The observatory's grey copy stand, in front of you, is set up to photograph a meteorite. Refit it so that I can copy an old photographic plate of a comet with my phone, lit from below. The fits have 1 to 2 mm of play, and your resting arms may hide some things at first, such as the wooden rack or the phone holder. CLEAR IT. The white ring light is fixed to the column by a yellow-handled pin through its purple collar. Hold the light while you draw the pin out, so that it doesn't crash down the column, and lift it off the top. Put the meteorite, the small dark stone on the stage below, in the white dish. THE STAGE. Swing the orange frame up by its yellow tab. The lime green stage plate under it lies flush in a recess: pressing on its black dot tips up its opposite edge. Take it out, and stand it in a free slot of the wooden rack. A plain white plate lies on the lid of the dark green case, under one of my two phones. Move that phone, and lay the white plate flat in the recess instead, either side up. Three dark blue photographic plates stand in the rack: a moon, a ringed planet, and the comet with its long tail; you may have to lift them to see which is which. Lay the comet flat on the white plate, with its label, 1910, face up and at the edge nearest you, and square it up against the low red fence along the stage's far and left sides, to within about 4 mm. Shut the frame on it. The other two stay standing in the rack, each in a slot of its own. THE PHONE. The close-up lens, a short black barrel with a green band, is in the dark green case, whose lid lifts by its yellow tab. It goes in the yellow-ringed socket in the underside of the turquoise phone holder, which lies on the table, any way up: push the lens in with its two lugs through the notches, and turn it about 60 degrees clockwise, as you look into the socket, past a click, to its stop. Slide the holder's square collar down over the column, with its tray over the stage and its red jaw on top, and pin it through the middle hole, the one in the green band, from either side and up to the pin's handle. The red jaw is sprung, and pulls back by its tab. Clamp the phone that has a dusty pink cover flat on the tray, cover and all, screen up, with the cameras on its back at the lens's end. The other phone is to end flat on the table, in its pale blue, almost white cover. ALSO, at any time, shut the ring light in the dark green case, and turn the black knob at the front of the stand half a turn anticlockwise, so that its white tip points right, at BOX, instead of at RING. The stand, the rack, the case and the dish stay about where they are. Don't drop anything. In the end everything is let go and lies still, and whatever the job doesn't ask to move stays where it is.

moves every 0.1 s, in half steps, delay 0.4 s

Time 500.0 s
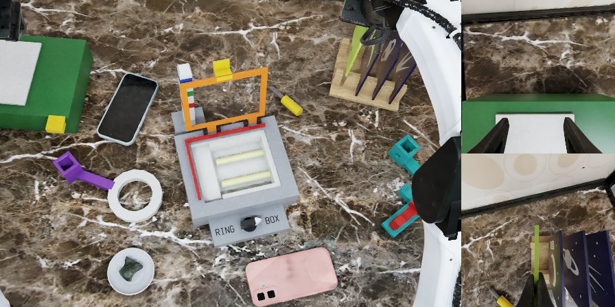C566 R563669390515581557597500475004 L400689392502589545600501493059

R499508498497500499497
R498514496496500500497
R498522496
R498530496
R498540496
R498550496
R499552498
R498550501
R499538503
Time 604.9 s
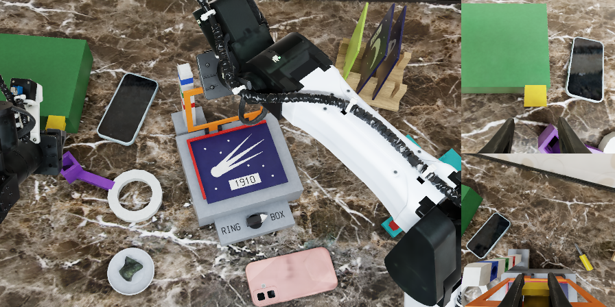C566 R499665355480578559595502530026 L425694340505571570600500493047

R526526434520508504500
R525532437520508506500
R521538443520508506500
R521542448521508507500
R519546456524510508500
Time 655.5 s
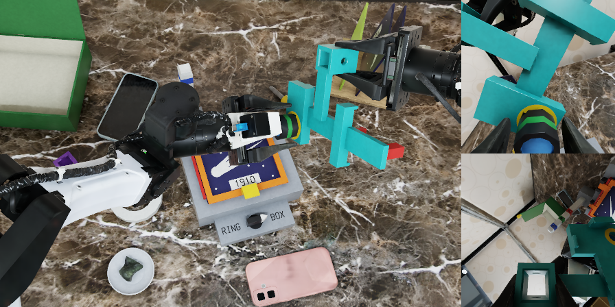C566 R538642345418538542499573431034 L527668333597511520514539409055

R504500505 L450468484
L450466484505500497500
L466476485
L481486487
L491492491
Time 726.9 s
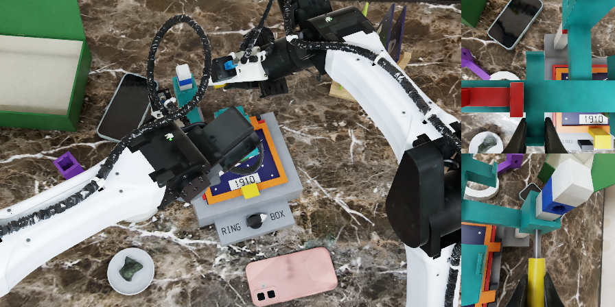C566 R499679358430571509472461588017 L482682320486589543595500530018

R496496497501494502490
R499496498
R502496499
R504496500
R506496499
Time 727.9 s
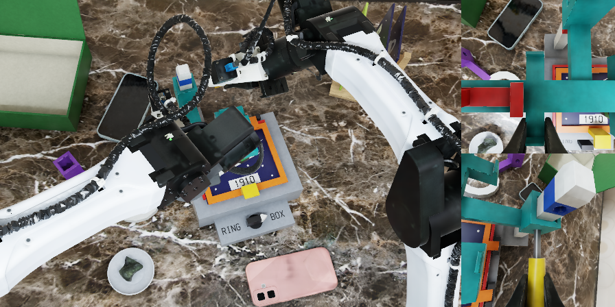C566 R499678358430571510470459586017 L482682320486589543595500530018

R504496498
R501496497
R496496495
R493496495
R488496493
R483496493
R480496492
R475498490
R471496490
R468498489
R464498486
R459498484
R456498483
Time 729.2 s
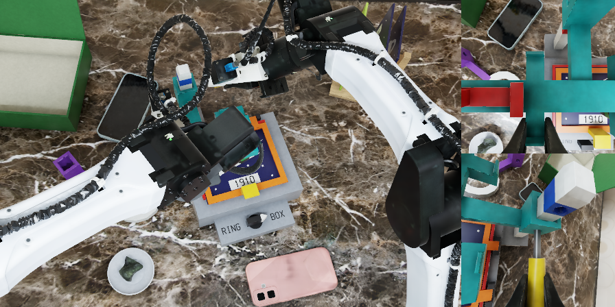C566 R499678358430571510470459586017 L482682320486589543595500530018

R452498483
R447498483499494503490
R442498481502492504490
R445500482502492504490
R445500482501492506490
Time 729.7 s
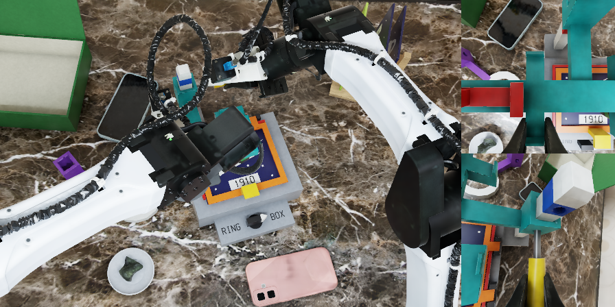C566 R499678358431572510471460587017 L482682320486589543595500530018

R445500482501490506490
R445500482502490508490
R443500483502490508490
R443500483502490508490
R445500482502490508490
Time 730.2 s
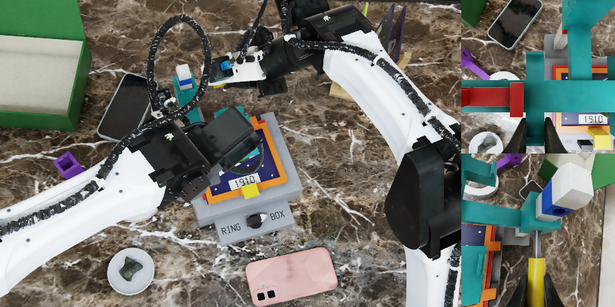C566 R499678358433573511472461588017 L482682320486589543595500530018

R445500482502490508490
R443500483502490508490 L499500498
R443500483502490508490 L499498498
R445500482503488507490
R445500482503488507490
R446500484503488507490
R443500483503488507490
R443500483503488507490
R445500482503488507490
R445500482503488507490
R446500484503488507490
R446500484502488508490
R443500483502488508490
R443500483502488508490
R445500482503488507490
R446500484502488508490
R448500485502488508490
R450500484502488508490
R451500486502488508490
R454500487502488508490
R455500486502488508490
R458500487502488508490
R459500489502488508490
R461500488502488508490
R463500489502488508490
R466502490502488508490
R469500491502490508490
R469502491502490508490
R471502492502490508490
R474502492502490508490
R476502492502490508490
R479502493502490508490
R480502494500490509490
R481502493500490509490
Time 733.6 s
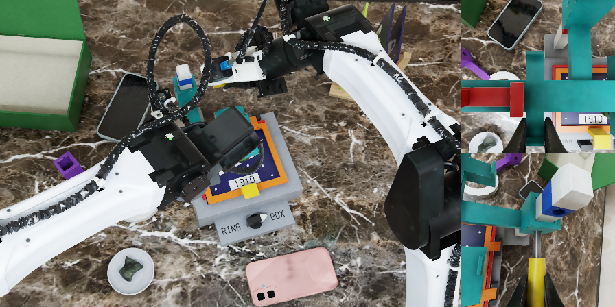C566 R499678357433573511472461588017 L482682320486589543595500530018

R484502494500492509490
R487502495499492507490
R488502494497492508490
R491502495497492508490
R494502496497492508490
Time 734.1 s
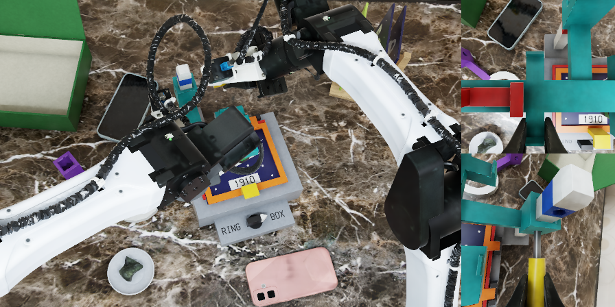C566 R499678358433573511471460587017 L482682320486589544595500530018

R494504496497492508490
R496502497497494508490
R498504496495494509490
R501504497495494509490
R504504498495494509490
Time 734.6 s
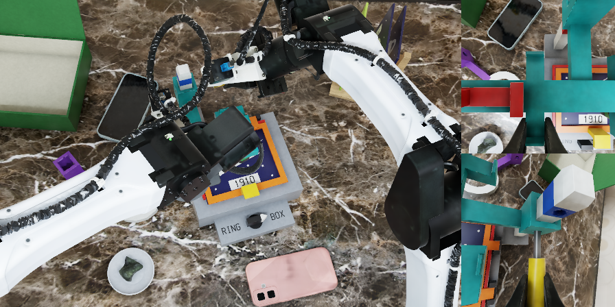C566 R499678358433573511470459586017 L482682320486589544595500530018

R504504498495496509490
R505504497493496508490
R505504497493496508490
R505504497495496507490
R503504496495496507490
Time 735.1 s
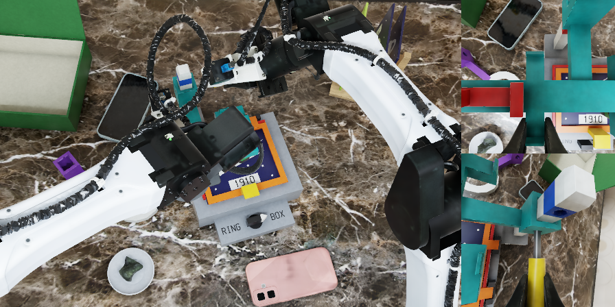C566 R499678358433573511469458586017 L482682320486589544595500530018

R503502496493496508490
R503504496493496508490
R499504494493496508490
R493502495495496507490
R487504491495496507490
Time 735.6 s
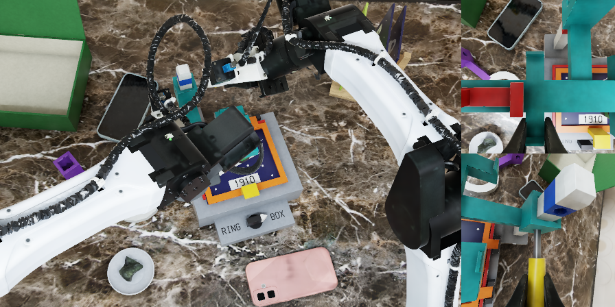C566 R500678358432573511469458585017 L482682320486589544595500530018

R480506492495496504490
R473506491
R471506490
R465506488
R463506487
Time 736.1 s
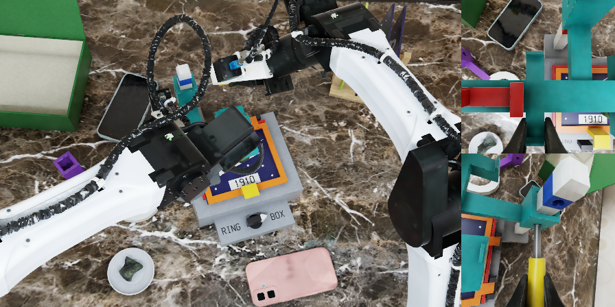C566 R501677358431572510470459586017 L482682320486589544595500530018

R458506487
R455506484
R450506484499496503490
R446506484500494504490
R443506483500494504490
R442504481500494504490
R439504480499492507490
R442504481499492507490
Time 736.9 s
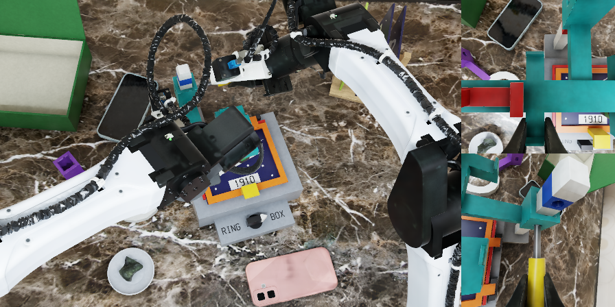C566 R501678358432572510471460587017 L482682320486589544595500530018

R450504484499494507490
R450504484499492507490
R450504484499492507490
R450504484499492507490
R450504484499492507490
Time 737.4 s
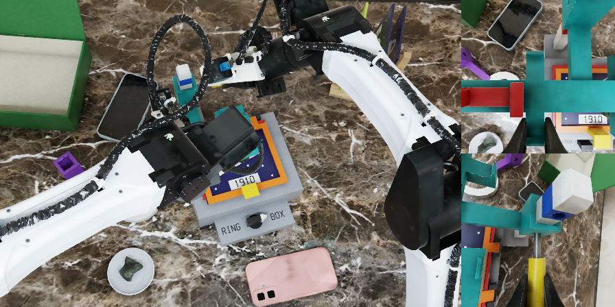C566 R499678358432573511471460587017 L482681320486589544595500530018

R450504484499492507490
R450504484501492506490
R450504484501492506490
R453504485499492507490
R453504485499492507490
R455504486501492506490
R457504485501492506490
R461504488501492506490
R463504489501492506490
R465504488501492506490
R468502489501492506490
R469504491501492506490
R471504490501492506490
R473504491501492506490
R476502492501492506490
R476502492501492506490
R479504493501492506490
R481502493501492506490
R484502494501492506490
R486502494501492506490
R487502495499492507490
R488502494499492507490
R491502495499492507490
R494502496499494507490
R496502495499494507490
R498502496497494508490
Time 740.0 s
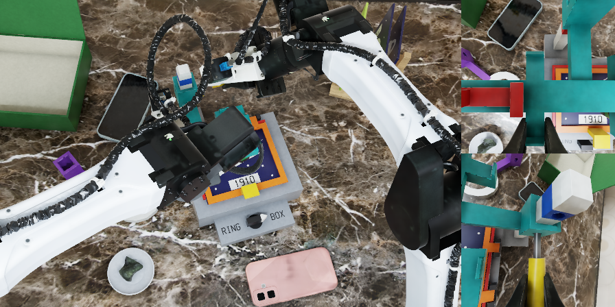C566 R499678358432573511471460587017 L482681320486589544595500530018

R501502497497494508490
R501502497498494505490
R504502498496496506490
R506502499496496506490
R508502498496496506490
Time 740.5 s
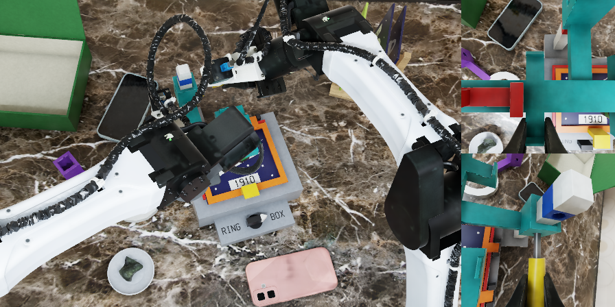C566 R499678358432572511470459586017 L482681320486589544595500530018

R511502499496496506490
R513502498496496506490
R513502498495496507490
R513502498494498505490
R500500500500500500490
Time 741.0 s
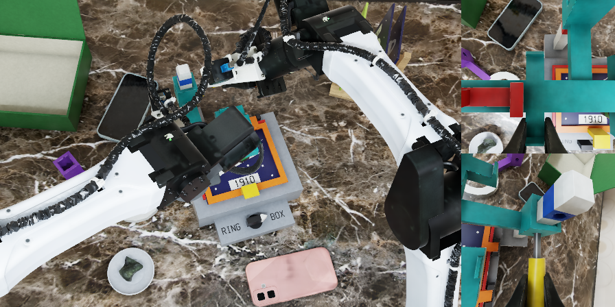C566 R499678358432572511470458586017 L482681320486589544595500530018

R500500500
hold
hold
R503502501499500503490
hold
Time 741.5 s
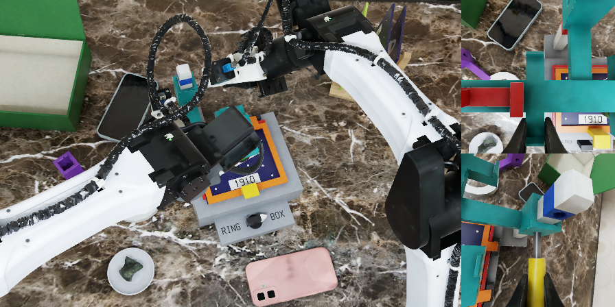C566 R499678358431571511469458585017 L482681321486589544596500530018

R503502501497498504490
R503504501498498505490
R503504501496498506490
R503506501495496509490
R503506501495496507490
R503506501495496507490
R503504501495498507490
R503504501495498504490
R503504501
R503504501
hold
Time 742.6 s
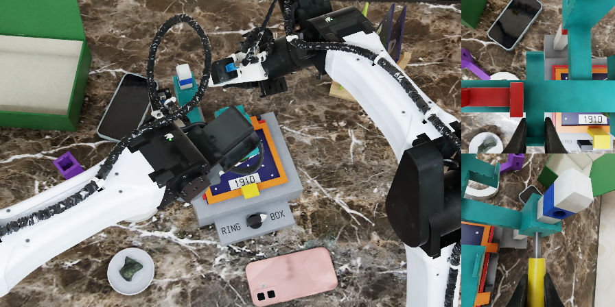C566 R499678358428569509470457585017 L482681321486589544596500530018

hold
hold
hold
hold
hold
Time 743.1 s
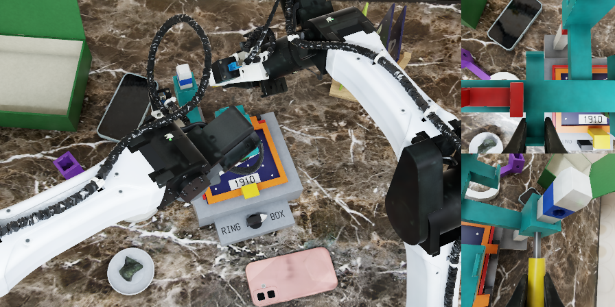C566 R499678358427568508470458586017 L482681321486589544596500530018

hold
R502502504
R500502504
R500504504
R500504504
R500504504
R500504504
